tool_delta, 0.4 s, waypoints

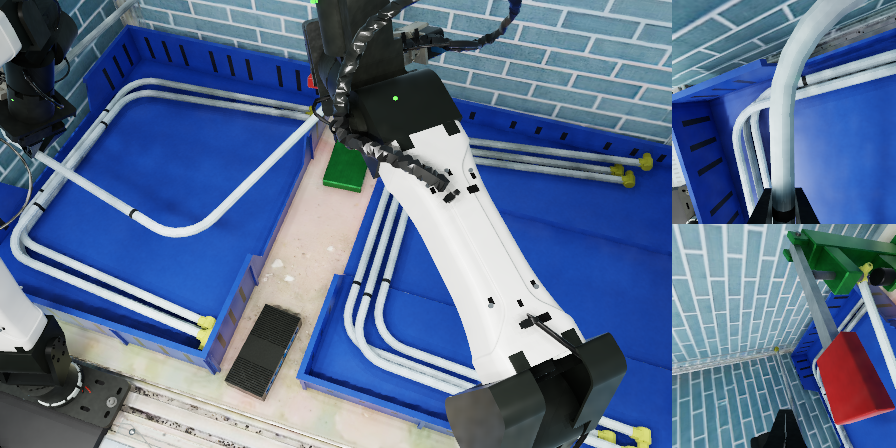R -13 410 504, -19 42 89, 17 90 -40, 0. L -484 613 521, -42 90 -7, 52 30 80, 13. Camera 800, -1 85 52, 100 1 0

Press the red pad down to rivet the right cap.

R493563527479499499500 L497497510503500502487
